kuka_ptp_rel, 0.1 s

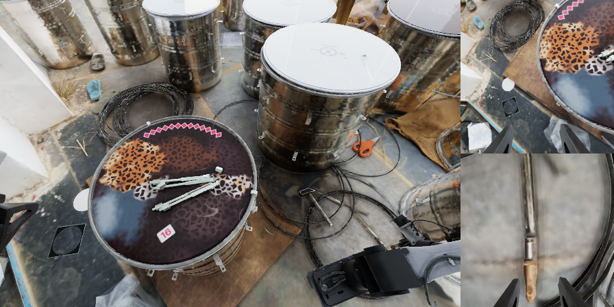R joints -98 152 69 -10 -17 -106, 11 -562 77, 31 2 -95, 12 -99 2, 42. L joints 45 81 97 -81 35 72, 272 368 616, 64 -16 -75, -49 -84 -24, 51. Camera 56 61 922, 54 -14 -83, -30 -95 -3

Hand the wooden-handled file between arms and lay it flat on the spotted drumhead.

R: PTP_REL {A1 -0.31, A2 0.28, A3 0.22, A4 0.34, A5 -0.02, A6 -0.11}
R: GRIP(44.1)
L: GRIP(49.9)
